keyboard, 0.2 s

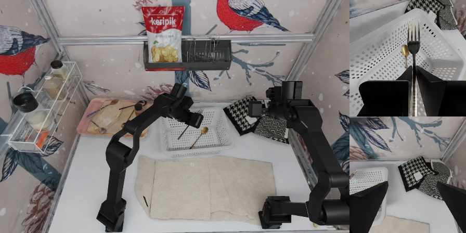R 371 604 561, 0 65 76, 100 0 0, 86. L 79 744 604, 56 79 25, 72 -32 -62, 4. Camera 899, 0 76 65, 100 0 0

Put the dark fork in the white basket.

L> d16 f84 w5 i1 e1 j7 x4
